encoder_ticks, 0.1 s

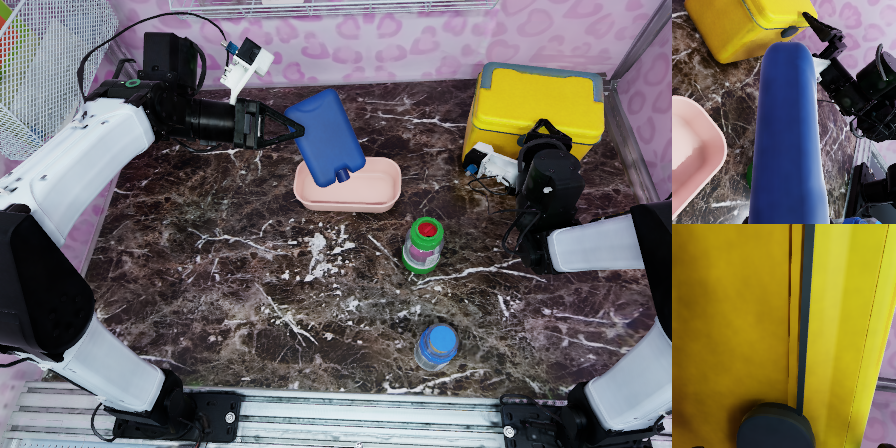R joints 9 103 34 57 23 -85, 450 -297 128, 95 -25 -20, 20 -4 98, 71. L joints -6 102 85 -40 65 5, 386 107 250, 13 -92 -36, -60 -36 71, 25. Camera -4 -8 699, 46 9 -88, 4 -100 -8
2153,3225,2435,2701,2312,1081,71,1975,3204,3012,1597,2786,2105,25

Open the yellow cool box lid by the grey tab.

2150,3237,2460,2694,2307,1074,70,1975,3204,3012,1597,2786,2105,0
